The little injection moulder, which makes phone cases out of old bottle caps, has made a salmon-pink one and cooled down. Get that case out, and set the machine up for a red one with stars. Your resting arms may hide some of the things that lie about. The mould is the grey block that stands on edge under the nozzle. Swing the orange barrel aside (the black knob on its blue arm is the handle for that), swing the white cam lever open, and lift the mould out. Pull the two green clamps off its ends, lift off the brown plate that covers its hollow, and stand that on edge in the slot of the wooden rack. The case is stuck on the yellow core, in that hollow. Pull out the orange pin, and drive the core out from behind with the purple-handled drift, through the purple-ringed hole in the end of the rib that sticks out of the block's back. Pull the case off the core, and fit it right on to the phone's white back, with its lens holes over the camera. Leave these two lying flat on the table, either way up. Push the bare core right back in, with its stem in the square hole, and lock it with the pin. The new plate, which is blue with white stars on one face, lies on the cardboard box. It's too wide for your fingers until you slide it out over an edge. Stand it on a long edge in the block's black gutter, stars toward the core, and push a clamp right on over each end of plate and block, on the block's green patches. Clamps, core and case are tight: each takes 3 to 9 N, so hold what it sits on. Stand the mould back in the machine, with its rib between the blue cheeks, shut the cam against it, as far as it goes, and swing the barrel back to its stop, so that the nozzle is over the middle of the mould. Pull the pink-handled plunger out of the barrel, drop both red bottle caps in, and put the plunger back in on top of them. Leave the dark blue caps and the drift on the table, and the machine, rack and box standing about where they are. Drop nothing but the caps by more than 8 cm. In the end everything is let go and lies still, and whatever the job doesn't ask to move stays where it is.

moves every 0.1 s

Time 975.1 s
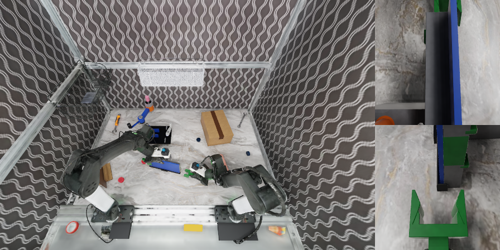C552 R504713324417554514522508597011 L469696336558580482474498404022

R487484516508501504490 L495508499499499504490
R490483517508501504490 L495508499499499504490
R492481517509502505490 L495508499499499504490
R494480518509502505490 L495508499499499504490
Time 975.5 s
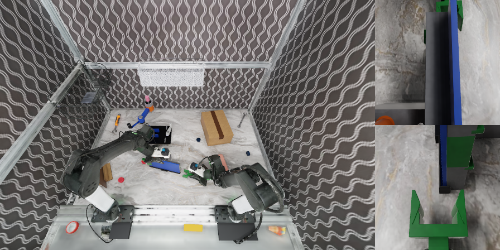C552 R503714324418555514522508597011 L469696336558580482474498404022

R494480518509501505490 L495508499499499504490
R494481516508501505490 L495508499499499504490
R494482515508500505490 L495508499499499504490
R495482515508500504490 L495508499499499504490
